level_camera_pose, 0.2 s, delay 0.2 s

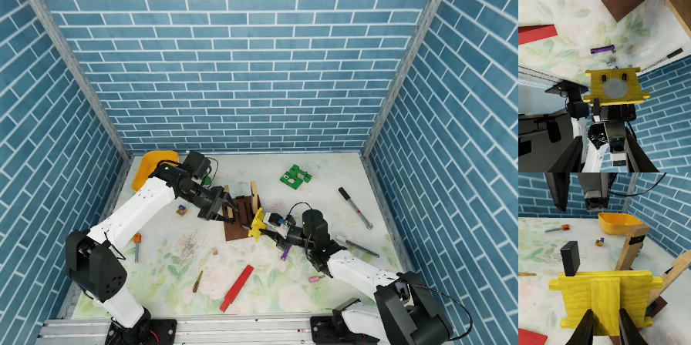R 16 752 395, -86 29 43, 38 -21 90, 24. L -80 680 396, 74 67 -12, 38 -26 89, 40. Camera 914, 0 77 64, 100 0 0
R504688349414529543538479590024 L480670349574567488538474589040

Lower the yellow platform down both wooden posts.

R504688349414529543538479590000 L482673347573566484538479590040
